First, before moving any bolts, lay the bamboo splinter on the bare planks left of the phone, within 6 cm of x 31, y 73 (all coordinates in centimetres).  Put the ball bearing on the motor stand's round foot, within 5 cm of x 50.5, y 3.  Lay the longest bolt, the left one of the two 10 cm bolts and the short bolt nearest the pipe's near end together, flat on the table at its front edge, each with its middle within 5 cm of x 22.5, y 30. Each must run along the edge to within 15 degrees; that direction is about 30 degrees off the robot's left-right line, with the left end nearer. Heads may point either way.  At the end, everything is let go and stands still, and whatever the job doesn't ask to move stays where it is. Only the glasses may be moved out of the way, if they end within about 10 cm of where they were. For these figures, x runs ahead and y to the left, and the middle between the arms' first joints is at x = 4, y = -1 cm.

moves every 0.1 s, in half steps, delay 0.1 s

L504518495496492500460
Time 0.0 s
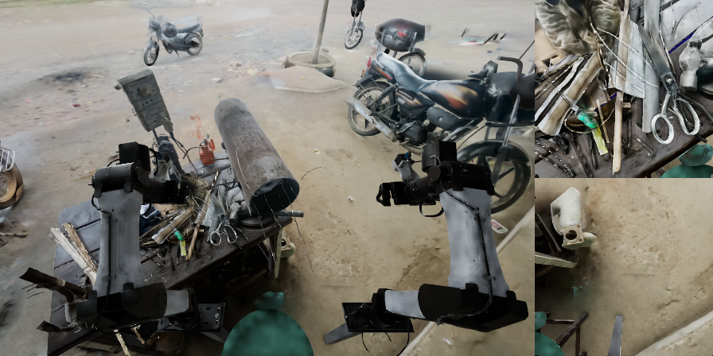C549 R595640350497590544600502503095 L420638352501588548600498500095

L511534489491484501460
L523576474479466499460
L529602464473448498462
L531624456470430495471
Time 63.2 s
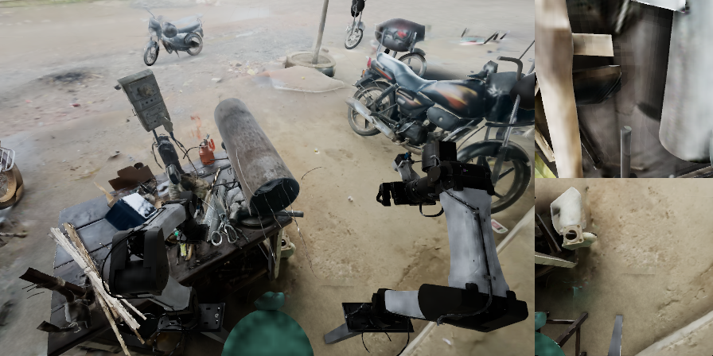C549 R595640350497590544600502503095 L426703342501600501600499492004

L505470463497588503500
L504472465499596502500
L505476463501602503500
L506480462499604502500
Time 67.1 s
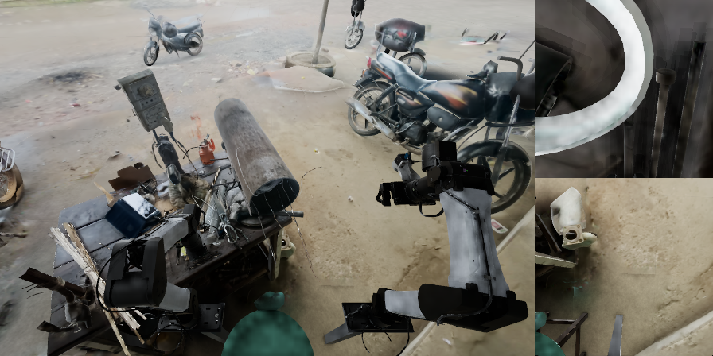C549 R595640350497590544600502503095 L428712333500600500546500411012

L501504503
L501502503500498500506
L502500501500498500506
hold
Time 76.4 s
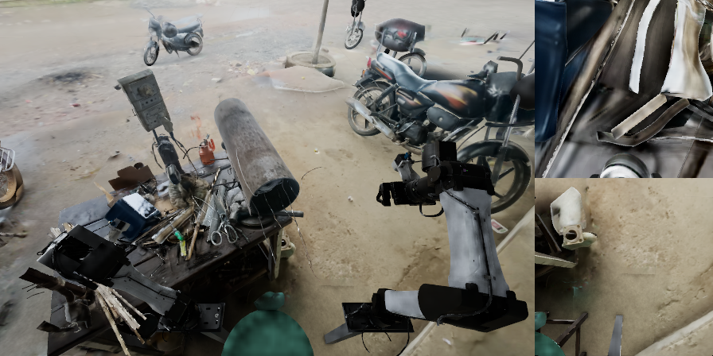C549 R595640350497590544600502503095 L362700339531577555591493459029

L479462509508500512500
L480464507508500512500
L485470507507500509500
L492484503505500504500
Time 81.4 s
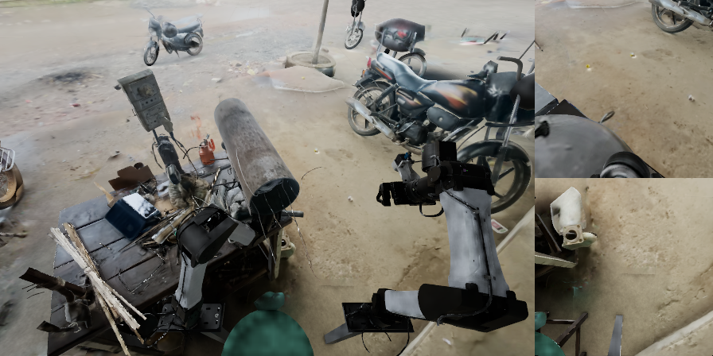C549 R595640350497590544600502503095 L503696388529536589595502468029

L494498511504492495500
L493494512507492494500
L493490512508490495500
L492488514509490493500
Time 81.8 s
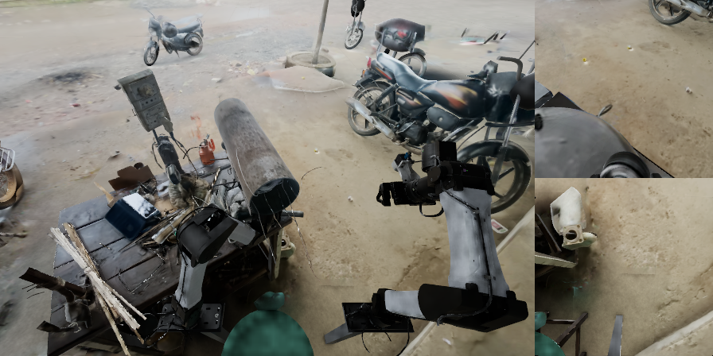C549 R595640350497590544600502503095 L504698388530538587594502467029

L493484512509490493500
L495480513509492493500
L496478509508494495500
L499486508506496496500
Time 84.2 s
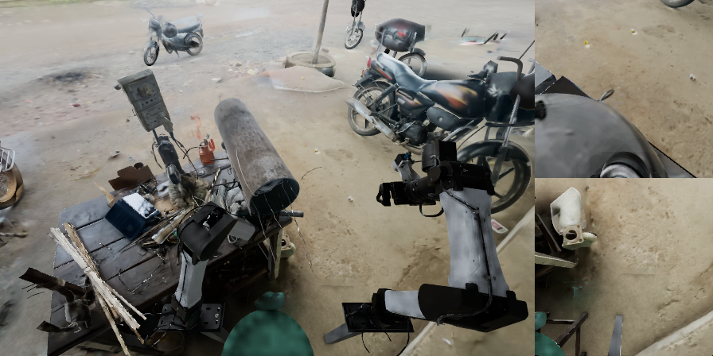C549 R595640350497590544600502503095 L501703390528548583595500468029

L503492493485508499500
L502490490490506498500
L502488490494504500500
L501488492
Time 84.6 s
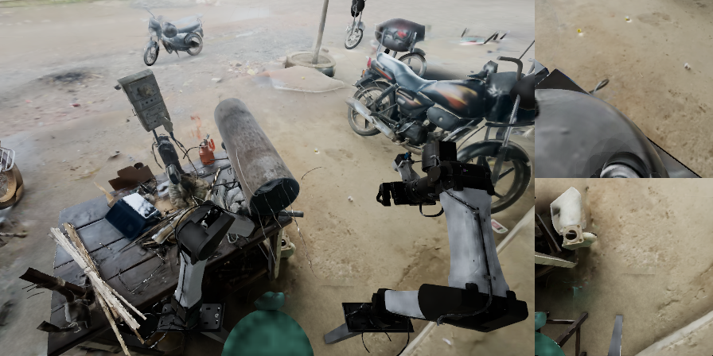C549 R595640350497590544600502503095 L502703391530552580594499466029

L501486492
L501486492
L502486494
L503488497
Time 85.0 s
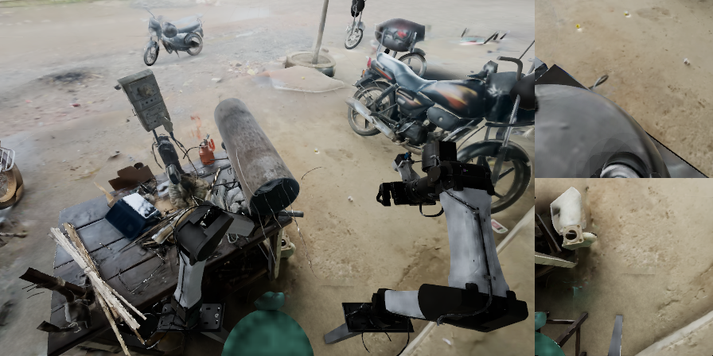C549 R595640350497590544600502503095 L501703389530554579594499466029

L503488499
L502490501
L502492501
L502496501
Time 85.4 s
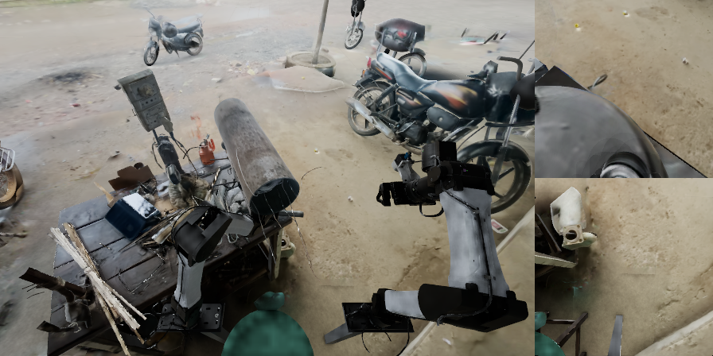C549 R595640350497590544600502503095 L501702389530554579594498465029

hold
hold
hold
hold
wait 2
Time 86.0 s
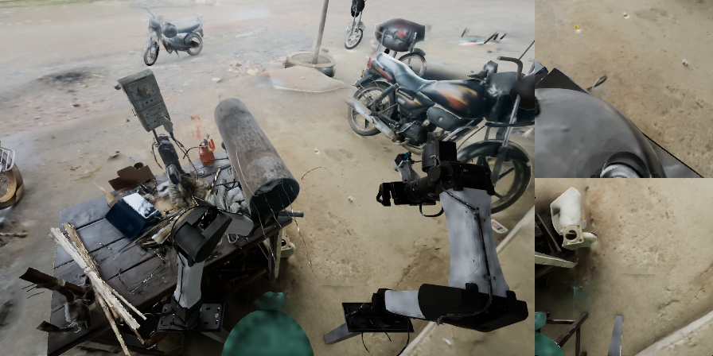C549 R595640350497590544600502503095 L502701390530553579594498465029

hold
L498502499500500500507
hold
L498502499500500500514
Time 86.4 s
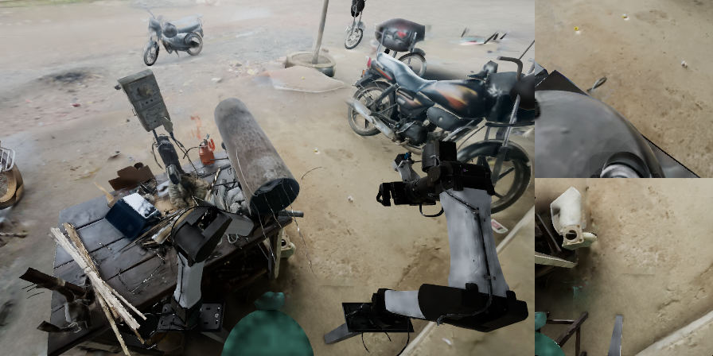C549 R595640350497590544600502503095 L502701390531553579594498465029

L500502500500500500510
L500500500500500500507
hold
L501494498511496500500
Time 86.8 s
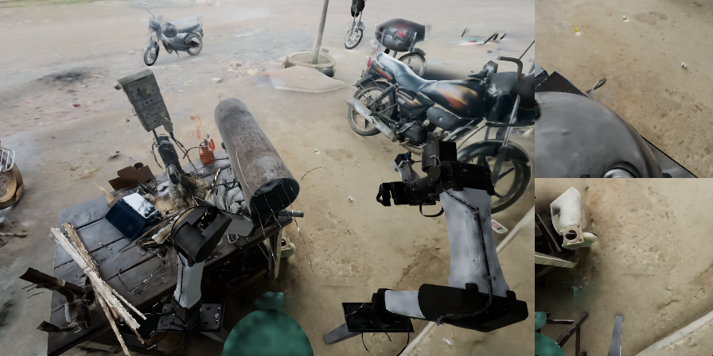C549 R595640350497590544600502503095 L502701390531552580594498465040

L503486499520494497500
L500476494532488495500
L504466489541484492500
L499462474546482492500
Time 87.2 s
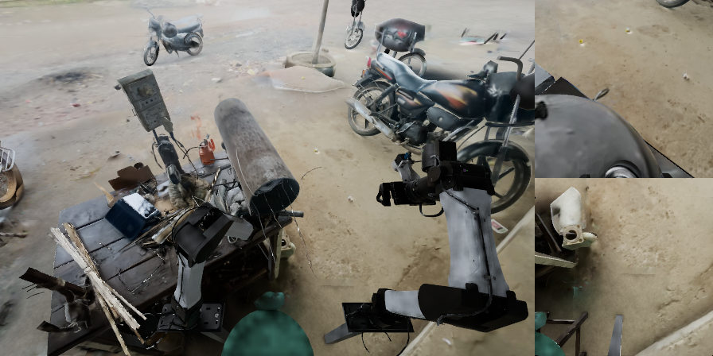C549 R595640350497590544600502503095 L502698388529542586595498468040

L493466463543480493500
L472478451536482494500
L457488443529486496500
L439496436522490500500
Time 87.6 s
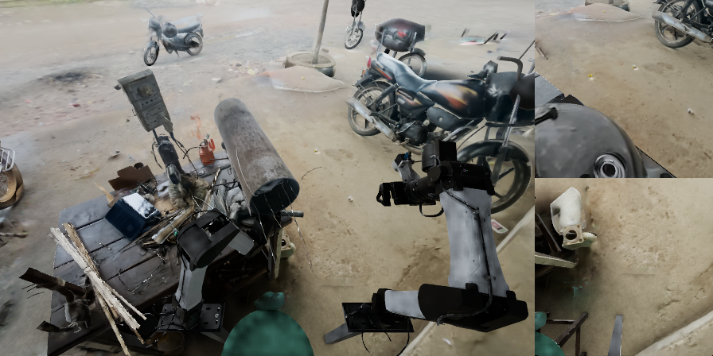C549 R595640350497590544600502503095 L500695379526525593596500473040

L431494433518494498500
L424482435511500498507
L420466436510502495507
L417456443506504496514
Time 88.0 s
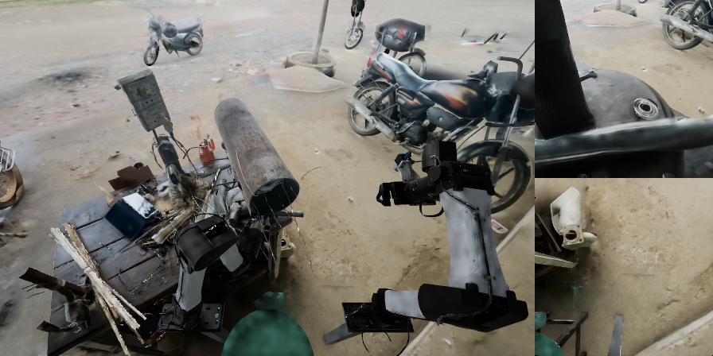C549 R595640350497590544600502503095 L487697366525523594597502474046

L413460448501506498510
L428474464497506501510
L450492473494508504505
L483516483490510509500
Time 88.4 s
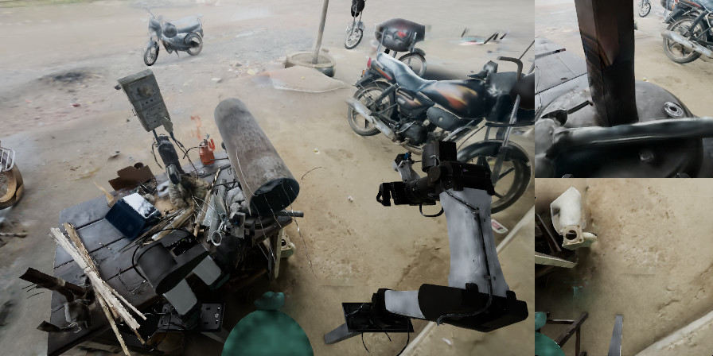C549 R595640350497590544600502503095 L473687359525517595597497475060

L495532490487508512500
L502532494489506513500
L499528497491504512500
L499522497492502510500
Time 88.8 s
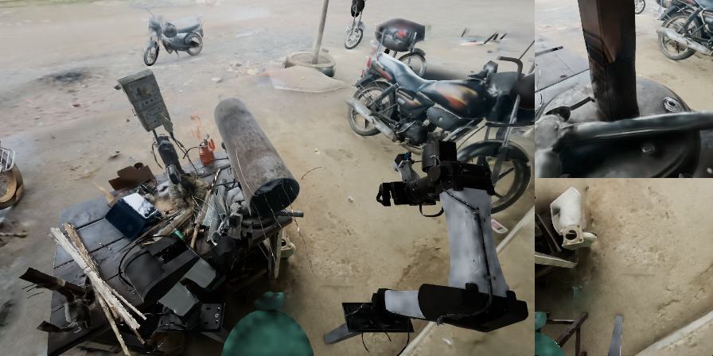C549 R595640350497590544600502503095 L473688358527520594596498472060

L498520499493502508500
L498518499495502507500
L498510499
L500506500
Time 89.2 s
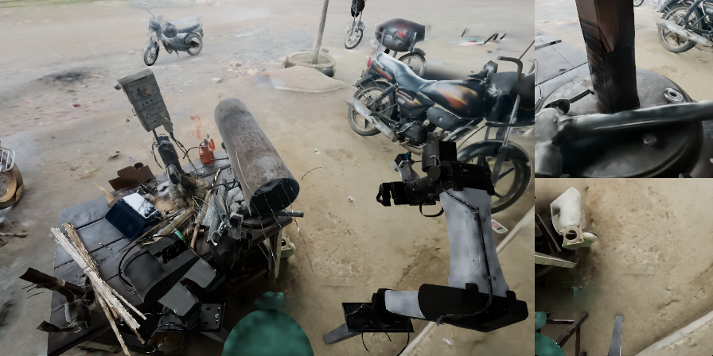C549 R595640350497590544600502503095 L473690358528523593596500471060

L500504500
L500504500
hold
hold
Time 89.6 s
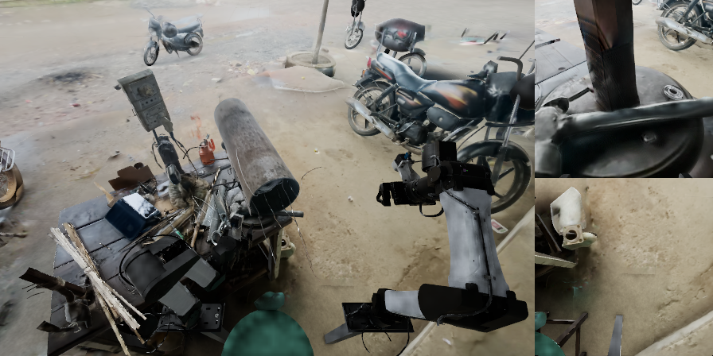C549 R595640350497590544600502503095 L473691358528524593596501471060

hold
L499494502
L499496502
hold
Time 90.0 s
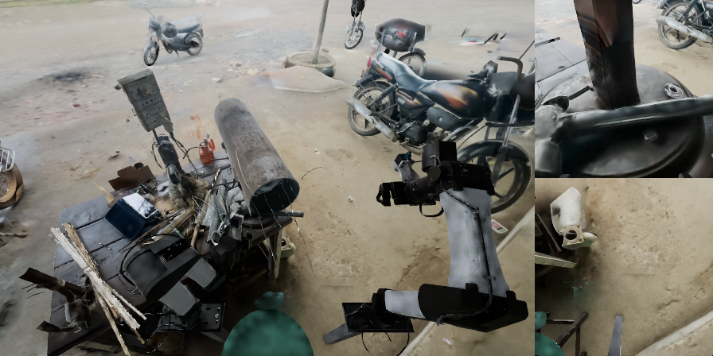C549 R595640350497590544600502503095 L473691358528524593596501471060

hold
hold
hold
hold
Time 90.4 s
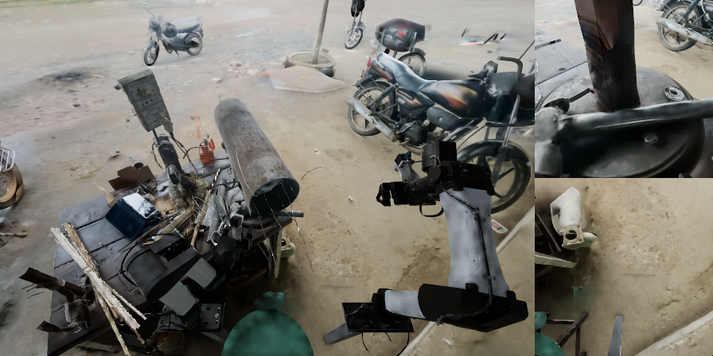C549 R595640350497590544600502503095 L473690358528523593596501471060

hold
hold
hold
hold
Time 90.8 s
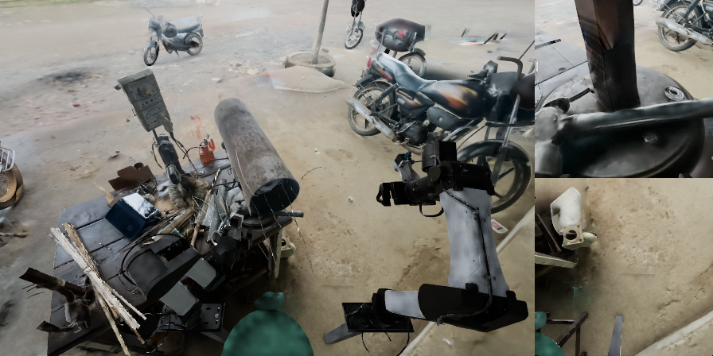C549 R595640350497590544600502503095 L473691358528523593596501471060

hold
hold
hold
hold
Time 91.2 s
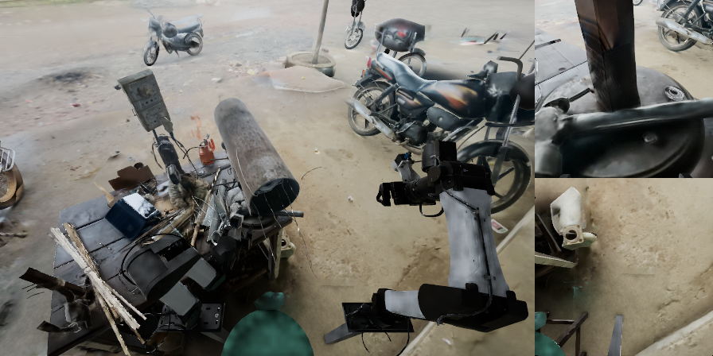C549 R595640350497590544600502503095 L473691358528523593596501471060

hold
hold
hold
hold
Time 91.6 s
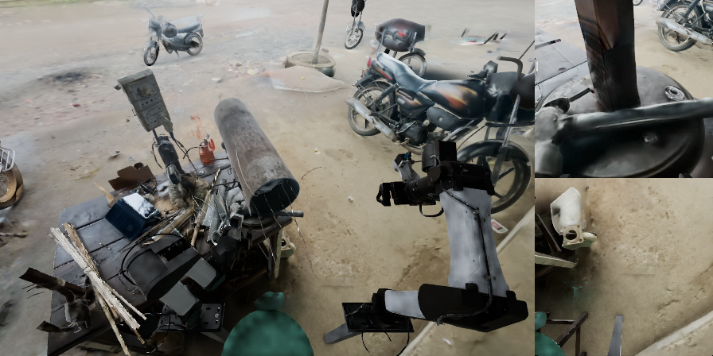C549 R595640350497590544600502503095 L473691358528523593596501471060

done
